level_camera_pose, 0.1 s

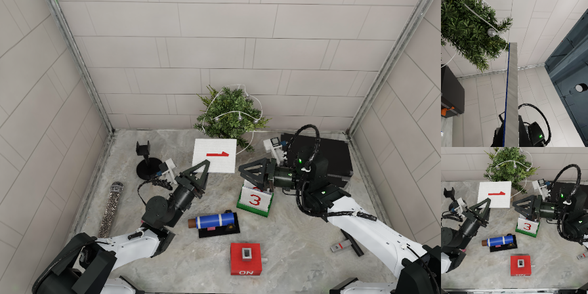R 74 609 424, -95 16 28, -22 -95 -21, 39. L -34 612 449, 56 -32 77, -16 -95 -28, 10. Camera 922, 1 76 65, 100 -1 0
R518652356405516528478405479039 L491653362556468577484405472010

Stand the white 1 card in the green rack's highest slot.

R518649357406512532479405476039 L489654362552468579479405476000
